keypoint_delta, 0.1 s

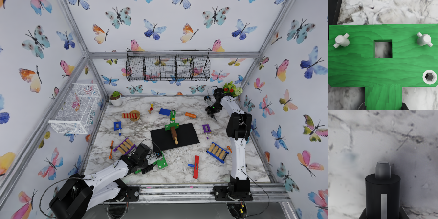R 359 861 662, -10 97 23, 90 -1 43, 28. L -75 863 277, 43 86 26, 39 8 -92, 32. Camera 881, 0 78 63, 100 0 0

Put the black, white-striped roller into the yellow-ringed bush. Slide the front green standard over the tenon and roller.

R502472499525501514475501490 L502470503489496531514501473
